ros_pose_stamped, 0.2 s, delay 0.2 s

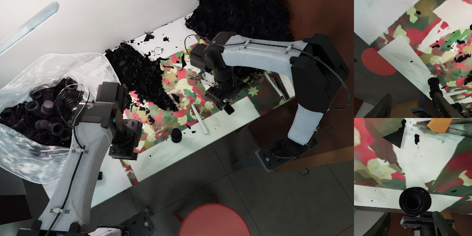R 229 -189 46, -35 -10 -93, 26 -97 0, 58. L 214 144 117, -16 -15 -98, 84 -54 -5, 58. Camera 51 91 798, 26 -13 -96, -45 -89 0
right_pose: {position: {x: 0.2290, y: -0.1891, z: 0.0465}, orientation: {x: 0.975, y: 0.128, z: -0.182, w: 0.025}}
right_gripper: {position: 0.0578}
left_pose: {position: {x: 0.2145, y: 0.1444, z: 0.1173}, orientation: {x: 0.872, y: 0.477, z: -0.107, w: 0.030}}
left_gripper: {position: 0.0583}

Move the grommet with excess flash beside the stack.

right_pose: {position: {x: 0.1966, y: -0.1915, z: 0.0719}, orientation: {x: 0.992, y: 0.129, z: 0.015, w: -0.004}}
right_gripper: {position: 0.0583}
left_pose: {position: {x: 0.2146, y: 0.1441, z: 0.1172}, orientation: {x: 0.872, y: 0.477, z: -0.107, w: 0.030}}
left_gripper: {position: 0.0579}
